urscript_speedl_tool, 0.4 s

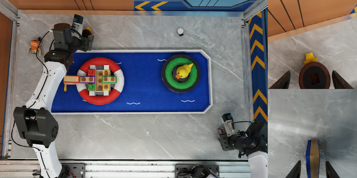R 419 838 -144, 1 100 -1, 98 -1 19, 42. L -224 809 333, 22 70 68, 95 1 -32, 77. Camera 860, 1 100 10, 100 -1 0

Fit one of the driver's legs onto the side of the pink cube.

speedl(in_tool([0.000, 0.000, 0.000, 0.00, 0.00, 0.00]), a=5) # right
rq_move(140) # right
speedl(in_tool([-0.001, 0.000, -0.001, 0.00, 0.00, 0.00]), a=5) # left
rq_move(45) # left
